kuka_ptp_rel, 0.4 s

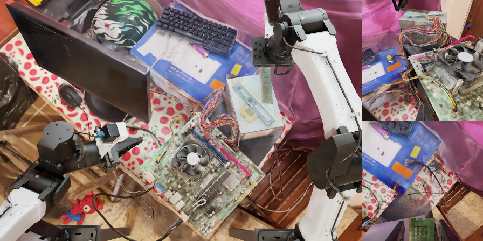R joints 12 120 115 -70 4 12, 459 -220 490, 28 0 -96, 0 -100 0, 39. L joints -20 62 21 15 45 18, 236 98 482, 36 -88 -32, -92 -38 1, 0. Camera 55 -10 1207, 31 1 -95, 2 -100 0

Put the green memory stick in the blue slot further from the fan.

R: PTP_REL {A1 -4.59, A2 -4.35, A3 -4.09, A4 5.45, A5 -8.96, A6 5.22}
R: GRIP(26.1)
